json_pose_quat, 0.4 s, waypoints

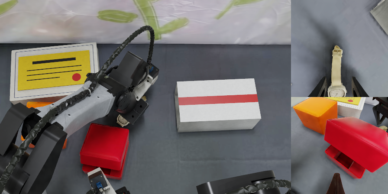R 86 89 70, 78 33 -53, 40 -92 1, 0. L 294 11 37, 21 -21 -95, -69 -73 1, 42. Camera -61 -6 954, 39 -2 -92, -4 -100 0
{"right": {"position": [0.086, 0.089, 0.070], "rotation": [0.093, -0.857, -0.181, -0.474], "gripper": 0.000}, "left": {"position": [0.294, 0.011, 0.037], "rotation": [0.060, 0.919, -0.364, 0.140], "gripper": 0.042}}

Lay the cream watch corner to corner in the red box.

{"right": {"position": [0.085, 0.089, 0.069], "rotation": [0.093, -0.857, -0.182, -0.472]}, "left": {"position": [0.305, 0.006, 0.024], "rotation": [0.063, 0.917, -0.358, 0.163], "gripper": 0.037}}
